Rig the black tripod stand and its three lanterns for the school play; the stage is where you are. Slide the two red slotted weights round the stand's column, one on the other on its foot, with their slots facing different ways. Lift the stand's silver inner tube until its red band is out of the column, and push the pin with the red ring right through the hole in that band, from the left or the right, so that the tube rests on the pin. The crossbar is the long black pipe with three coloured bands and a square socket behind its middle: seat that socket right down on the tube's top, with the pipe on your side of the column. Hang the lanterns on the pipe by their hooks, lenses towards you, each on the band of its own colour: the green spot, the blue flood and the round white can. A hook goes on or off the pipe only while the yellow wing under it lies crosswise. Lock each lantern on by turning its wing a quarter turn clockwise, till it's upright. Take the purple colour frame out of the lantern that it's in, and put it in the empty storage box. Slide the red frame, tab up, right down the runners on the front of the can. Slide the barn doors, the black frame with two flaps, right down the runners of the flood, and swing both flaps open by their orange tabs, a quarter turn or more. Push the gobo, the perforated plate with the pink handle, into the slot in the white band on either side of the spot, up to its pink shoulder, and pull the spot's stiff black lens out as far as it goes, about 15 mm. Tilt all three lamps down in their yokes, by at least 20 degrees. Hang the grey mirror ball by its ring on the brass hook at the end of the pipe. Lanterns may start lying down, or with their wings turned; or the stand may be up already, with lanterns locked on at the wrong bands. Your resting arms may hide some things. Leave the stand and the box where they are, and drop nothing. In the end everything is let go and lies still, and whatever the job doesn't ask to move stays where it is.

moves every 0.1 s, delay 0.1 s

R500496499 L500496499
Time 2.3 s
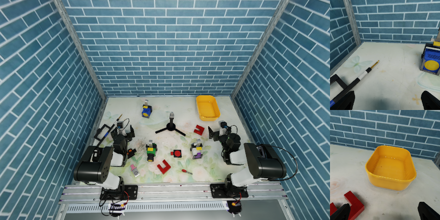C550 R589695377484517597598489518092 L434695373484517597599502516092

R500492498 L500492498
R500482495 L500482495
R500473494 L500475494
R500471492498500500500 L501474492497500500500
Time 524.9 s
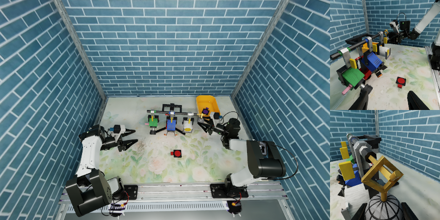C550 R557676375415503552552499585045 L465660336594511533533500406055

R501500500500500500520
R500500500500500500520
R500500500500500500518
hold
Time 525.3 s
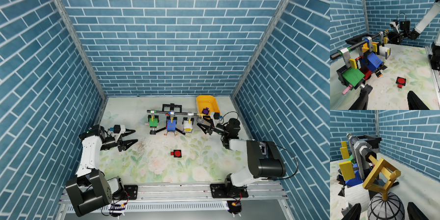C550 R557676375415503552552499585064 L465660336594511533533500406055

hold
hold
R506498497
R511496493
R518495487
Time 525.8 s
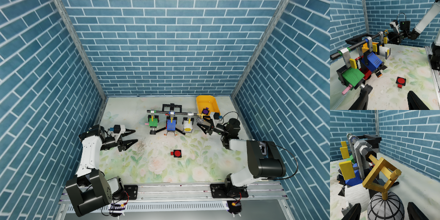C550 R557676374415503552552500585064 L465660336594511533533500406055

R523493483
R524494482
R522497481500497499500
R516498483500496499500
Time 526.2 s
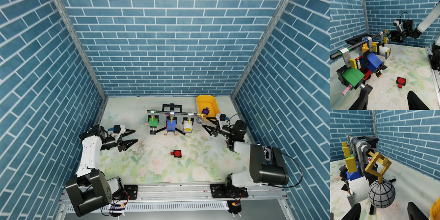C550 R565675371416503555555500584064 L465660336594511533533500406055

R511499485500496499500
R504500489500496499500
R501501493500497500500
R499500495
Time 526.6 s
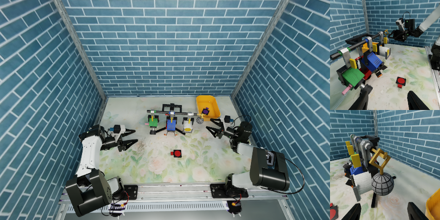C550 R569674368415504553553500585064 L465660336594511533533500406055

R500499496
R500498498
R500497498
R501497498
R501497498
R501497499
R501497499
R501497499
R501497499
R501497499
R499498495500499499500
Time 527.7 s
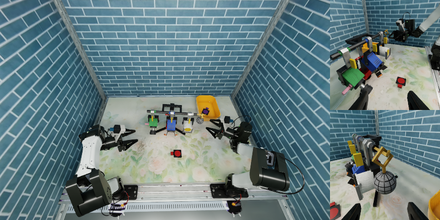C550 R569675367415504552552501585064 L465660336594511533533500406055

R497500491498500499500
R493503483494500499500
R489508477491500499500
R487513474486500498500
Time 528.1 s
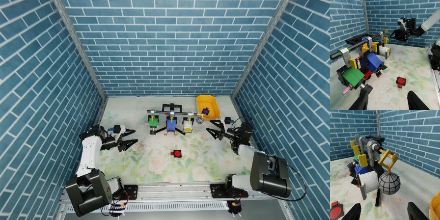C550 R568674364415505552552501585064 L465660336594511533533500406055

R485518473482501497500
R483521472479501495500
R483525471477501494500
R481528470474500490494
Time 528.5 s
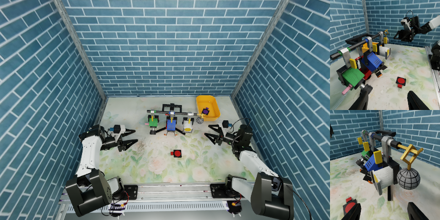C550 R563675355415513550551508585064 L465660336594511533533500406055

R479527470473499486494
R471528470471497476493
R465531470469495468500
R459536475469491456495
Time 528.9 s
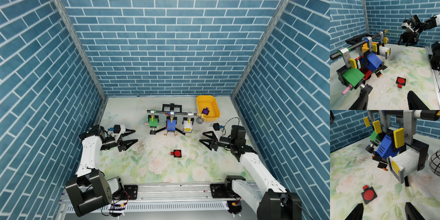C550 R553680345415535539548520585056 L465660336594511533533500406055

R459541482471490448500
R461543490478487441495
R464543492484484438500
R470535492493481440495
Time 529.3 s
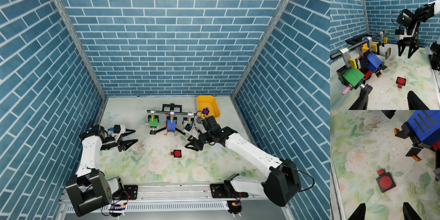C550 R533689339438578508538521590050 L465660336594511533533500406055

R472527493498477443500
R480522493501477449500
R486518493502477454500
R495513493502480461500
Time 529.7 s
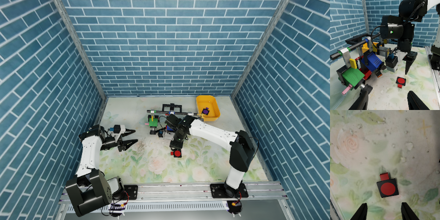C550 R515696339481598497521507597047 L465660336594511533533500406055

R500509493502482466500
R508515494501486473500
R514523494500489478500
R519524494499493483500
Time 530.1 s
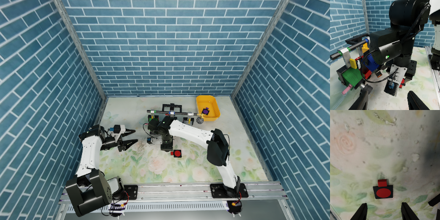C550 R508700339506600500506499600047 L465660336594511533533500406055

R517521496499495488500
R514515495498496491500
R510511495498497493500
R507507496499497494500
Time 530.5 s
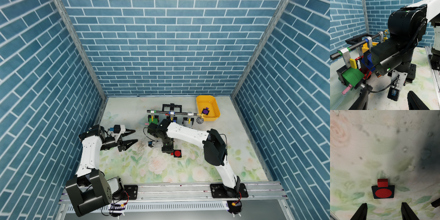C550 R511705339514599500503499600047 L465660336594511533533500406055

R508506496499497494500
R509506496498497494500
R509506495498497494500
R509506495498497494500
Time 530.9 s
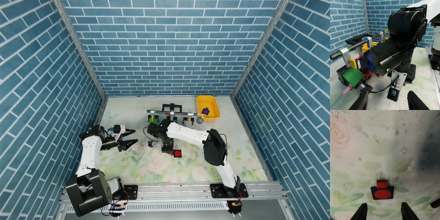C550 R510705339513599501503499600047 L465660336594511533533500406055

R509506495498498494500
R509505495498498494500
R509504495498498494500
R509505495498498494500
R509504495498498494500
R509505495498498494500
R509505495498498494500
R509504495498498494500
R509504495498498494500
R509504495498498494500
R509504495498498494500
R509505495498498494500
R508504495498498494500
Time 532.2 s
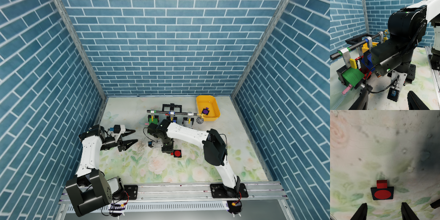C550 R511705339514599501502499600047 L465660336594511533533500406055

R507504495498498495500
R506504496498498495500
R505504496499498496500
R505504496499499496500
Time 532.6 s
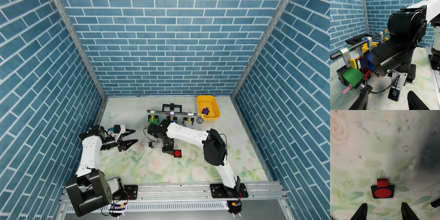C550 R511705339515599501502499600047 L465660336594511533533500406055

R504504496499499496500
R504504496499499496500
R504504496499499496500
R504504496498499496500
R504504496498499496500
R504503496498499497500
R503502496499499497500
R503502497499499497500
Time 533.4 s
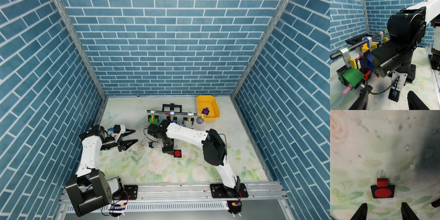C550 R512706339516599500501499600047 L465660336594511533533500406055

R503502497499499497500
R504508497499499497500
R506515497499499496500
R507522497499499496500
R507526499500499497500
R504523500
R502519501
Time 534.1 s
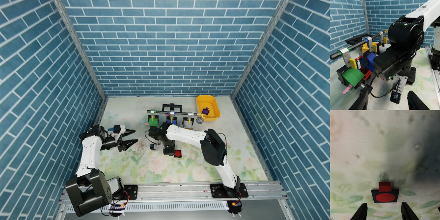C550 R514711338519598499501501600047 L465660336594511533533500406055

R500511503
R500507502
R501505501
R502504501
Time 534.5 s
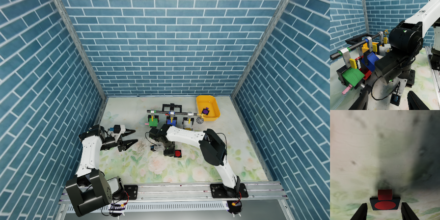C550 R514714338518598500501500600047 L465660336594511533533500406055

R503504500
R503503500
R503503500
R503503500
R503503500
R504503500
R503503500
R503503499
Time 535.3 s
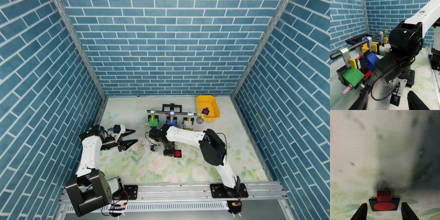C550 R514714338518598501501499600047 L465660336594511533533500406055

R503502499
R503502499
R502502499
R502502499
R502502499
R503502499
R503502499
R502501499
R502501499
R502501499
R503504499
R504507499
R504510499
R503511500
R501510501
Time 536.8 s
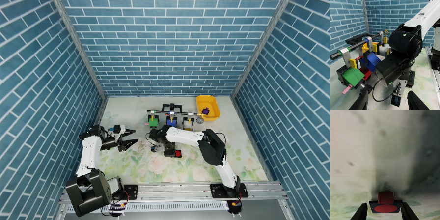C550 R515716338520598500500500600047 L465660336594511533533500406055

R500509501
R499506501
R499504502
R499502501
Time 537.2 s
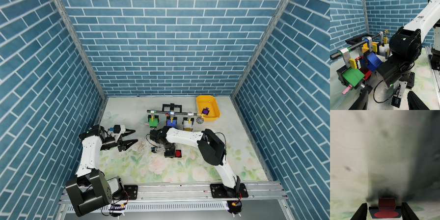C550 R515718337520598500500500600047 L465660336594511533533500406055

hold
hold
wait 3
R501501500500500500460
R501501500500500500460
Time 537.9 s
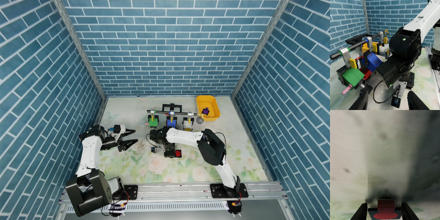C550 R515719338519598500500500600036 L465660336594511533533500406055

R500500501500500500475
R500500500500500500480
R500500500500500500480
R500500501500500500480
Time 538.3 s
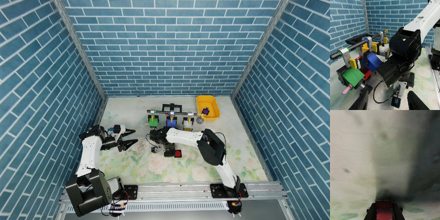C550 R515719338520598500500500600021 L465660336594511533533500406055

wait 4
R500491500
R500482500
R503466501503504504490
R504452502507508508490
R511441503518519518490
R516433505528529527490
